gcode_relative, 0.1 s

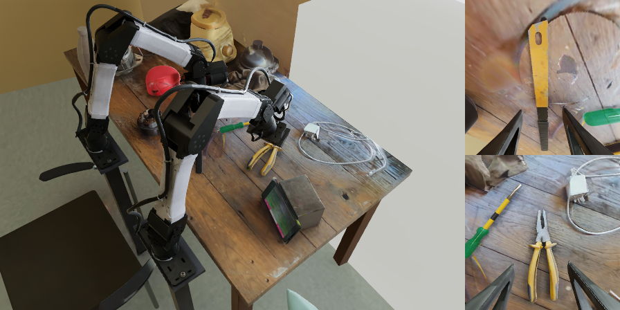R 449 -115 81, 44 19 -88, 38 -93 -1, 75. L 333 132 32, -2 0 -100, 83 -56 -2, 55. Camera -117 -688 891, 39 54 -75, 81 -59 0

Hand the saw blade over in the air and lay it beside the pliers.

T1 G91 G1 X0.0 Y0.0 Z0.0 A0.0 B0.0 C0.0 S76.2
T2 G91 G1 X0.0 Y0.0 Z0.0 A0.0 B0.0 C0.0 S56.2
